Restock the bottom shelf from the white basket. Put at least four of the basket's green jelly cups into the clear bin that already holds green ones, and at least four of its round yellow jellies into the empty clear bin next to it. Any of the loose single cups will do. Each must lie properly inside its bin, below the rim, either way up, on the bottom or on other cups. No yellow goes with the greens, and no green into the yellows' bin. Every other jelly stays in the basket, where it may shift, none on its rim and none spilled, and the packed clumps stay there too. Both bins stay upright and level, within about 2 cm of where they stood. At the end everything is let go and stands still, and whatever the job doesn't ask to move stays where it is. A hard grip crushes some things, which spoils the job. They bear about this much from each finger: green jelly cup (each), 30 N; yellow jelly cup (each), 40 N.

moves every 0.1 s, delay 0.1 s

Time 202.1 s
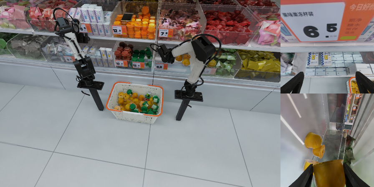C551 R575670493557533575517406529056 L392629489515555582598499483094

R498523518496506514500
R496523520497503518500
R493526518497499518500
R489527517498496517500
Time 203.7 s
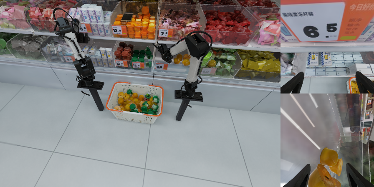C551 R572681504547548574545415527068 L392629489515555582598499483094

R501508502
R501508502
R501507501
R500505500
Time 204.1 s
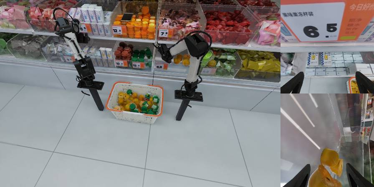C551 R572682505547548574545415527068 L392629489515555582598499483094

R500504500
R500504500
R500504500
R500504499
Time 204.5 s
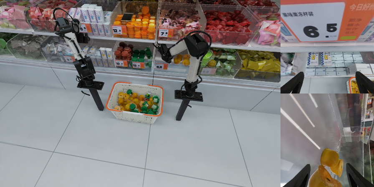C551 R572682505547548574545415527068 L392629489515555582598499483094

R500504499
R500504499
R500504499
R500504499
R500504499
R500504499
R500503499
R500503499
R500502499
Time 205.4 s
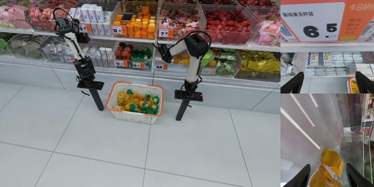C551 R572682505547548574544415528068 L392629489515555582598499483094

R500502499
R500502499
R500502499
R500502499
R500502499
R500502499
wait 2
R504496493498501495500
R508492485497502491500
R512479481498505488500
R515466479500506486500
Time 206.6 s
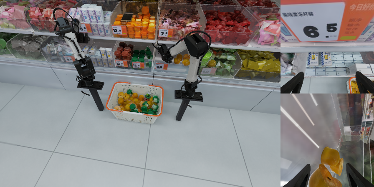C551 R574683504550548572541414529068 L392629489515555582598499483094

R510459480503505485500
R505456483506504486500
R499462484507500487500
R495467484507497488500
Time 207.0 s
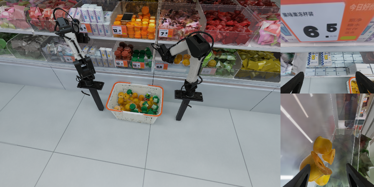C551 R577677498558541570529409530068 L392629489515555582598499483094

R494467484507494491500
R495470485505493492500
R495467488504491494500
R494465490502490495500
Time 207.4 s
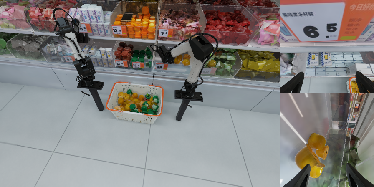C551 R576671494557534575519406529068 L392629489515555582598499483094

R492464488500490497500
R490466487497490499500
R490476482495491501500
R490483479494493503500
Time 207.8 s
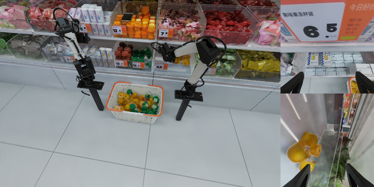C551 R575663491552532579513405530068 L392629489515555582598499483094

R489486476494494505500
R489487473495495508500
R490487471496497510500
R491487470496498511500
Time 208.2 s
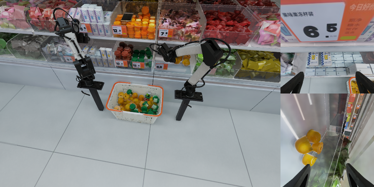C551 R572661484547538580512408537068 L392629489515555582598499483094

R491486469495499512500
R493486467494499513500
R492484462493500515500
R491484458491500517500
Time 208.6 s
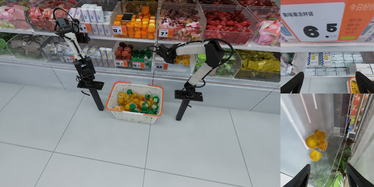C551 R568660476541546579518411542068 L392629489515555582598499483094

R487486455489500518500
R486489452487501518500
R492492460488502514500
R492496462488502512500
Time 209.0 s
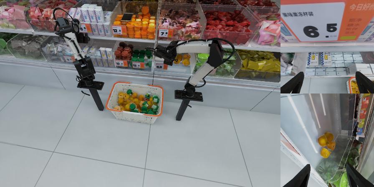C551 R560657465529558576530419550068 L392629489515555582598499483094

R491499464488502509500
R488499466489501508500
R489498470490501507500
R493497475491502506500
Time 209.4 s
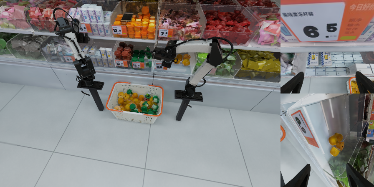C551 R554658456522567571537427558068 L392629489515555582598499483094

R495495478493502505500
R496494481494502504500
R498493484495501503500
R498492486496500502500
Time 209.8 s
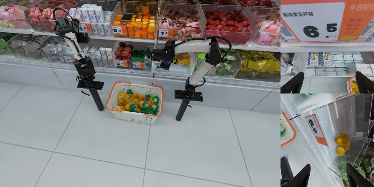C551 R551659452519572567540432561068 L392629489515555582598499483094

R498491487497499502500
R500490492500500501500
R502490498502501501500
R504489501503502501500
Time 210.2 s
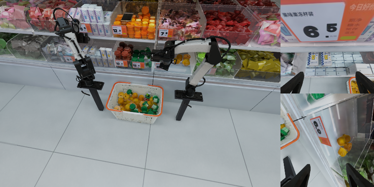C551 R549659449516573566541434563068 L392629489515555582598499483094

R504489501
R504489501
R503489501
R503489500
R503489500
R503489500
R504489501
R504489501
R504490501
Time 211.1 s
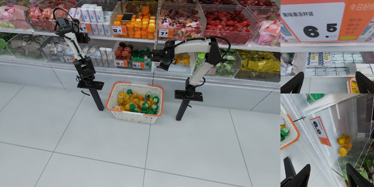C551 R549659449516573567542434562068 L392629489515555582598499483094

R504490500
R504490500
R504490500
R504490500
R504490500
R504492500
R503495500
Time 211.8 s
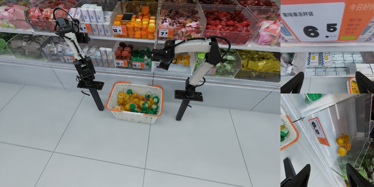C551 R549657450516572567543433561068 L392629489515555582598499483094

R502497499
R502497499
R501497499
R501498499
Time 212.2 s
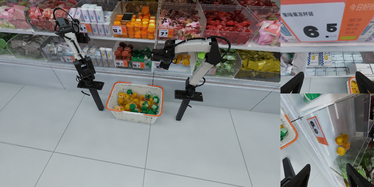C551 R550657450517572568542433561068 L392629489515555582598499483094

R500498499
R500498499
R500498499
R500498499
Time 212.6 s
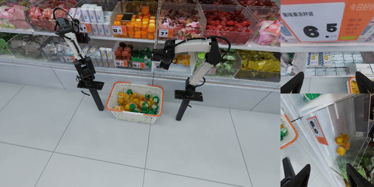C551 R550657450517572568542433561068 L392629489515555582598499483094

R500498499
R500498499
hold
hold
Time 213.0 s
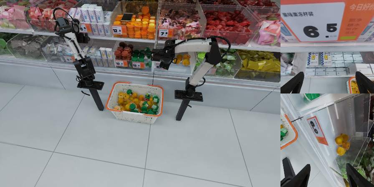C551 R549656450517572568542433561068 L392629489515555582598499483094

hold
hold
hold
hold
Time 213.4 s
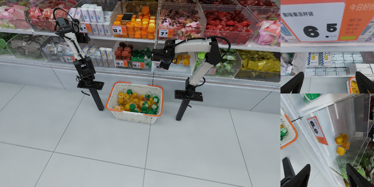C551 R549656450517572568542433561068 L392629489515555582598499483094

done
